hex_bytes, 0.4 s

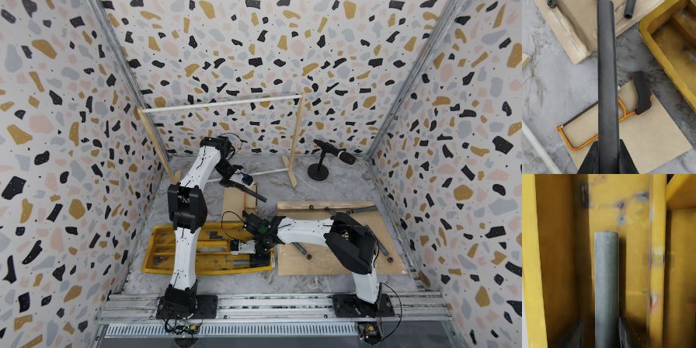R -21 868 276, -38 90 -23, -3 23 97, 28. L -66 737 535, 52 84 -13, -52 20 -83, 14. Camera 894, 1 77 64, 100 -1 0

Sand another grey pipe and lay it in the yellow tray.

70E8085546B381C9C3A84800800800800800800FFF
